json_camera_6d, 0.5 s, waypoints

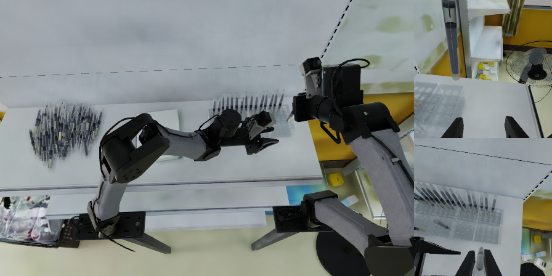R 255 -103 700, -14 -29 95, 98 -20 8, 11. L 208 -9 800, 96 -4 27, 17 86 -48, 43. Camera 831, -2 -46 -89
{"right": {"position": [0.255, -0.103, 0.700], "rotation": [-0.162, -0.938, -0.306, 0.977, -0.195, 0.082], "gripper": 0.011}, "left": {"position": [0.208, -0.009, 0.800], "rotation": [0.217, -0.512, -0.831, 0.173, 0.858, -0.483], "gripper": 0.043}}

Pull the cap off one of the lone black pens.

{"right": {"position": [0.258, -0.080, 0.711], "rotation": [-0.166, -0.957, -0.236, 0.978, -0.191, 0.086], "gripper": 0.000}, "left": {"position": [0.261, -0.037, 0.782], "rotation": [0.088, -0.485, -0.870, 0.209, 0.863, -0.460], "gripper": 0.042}}
